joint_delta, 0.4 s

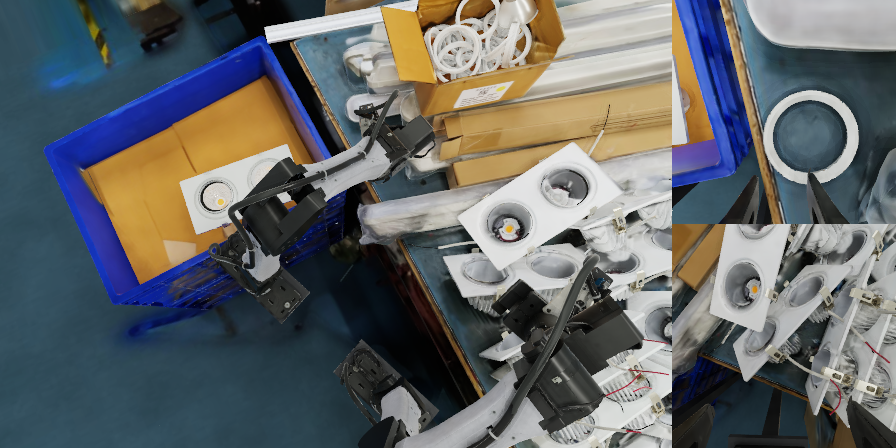R joints -12 78 98 -84 -6 -11, 277 -231 300, 45 3 -89, 2 -100 -2, 92. L joints -10 107 73 -48 -20 -65, 371 182 56, 20 31 -93, 83 -55 -1, 33. Camera 53 4 1056, 15 13 -98, 67 -75 0

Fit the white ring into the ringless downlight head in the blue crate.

L534512472548505536499
